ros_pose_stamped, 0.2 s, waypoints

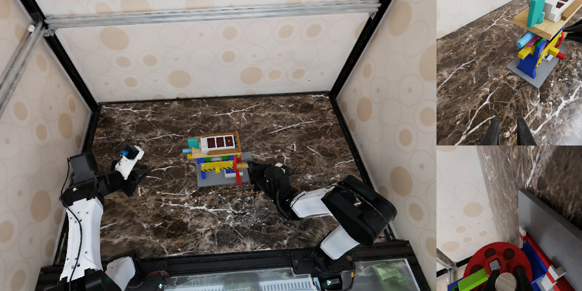R 335 -106 77, 85 35 -39, -44 6 -90, 15. L 278 253 201, 57 -63 -53, -74 -67 0, 19. Camera -113 46 927, 54 -4 -84, -7 -100 0
right_pose: {position: {x: 0.3352, y: -0.1063, z: 0.0771}, orientation: {x: -0.638, y: 0.538, z: -0.251, w: 0.490}}
right_gripper: {position: 0.0152}
left_pose: {position: {x: 0.2785, y: 0.2525, z: 0.2014}, orientation: {x: 0.799, y: -0.353, z: 0.445, w: 0.198}}
left_gripper: {position: 0.0190}

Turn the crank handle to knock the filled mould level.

right_pose: {position: {x: 0.3322, y: -0.0824, z: 0.1041}, orientation: {x: -0.634, y: 0.508, z: -0.227, w: 0.536}}
right_gripper: {position: 0.0131}
left_pose: {position: {x: 0.2785, y: 0.2524, z: 0.2012}, orientation: {x: 0.799, y: -0.353, z: 0.445, w: 0.199}}
left_gripper: {position: 0.0189}
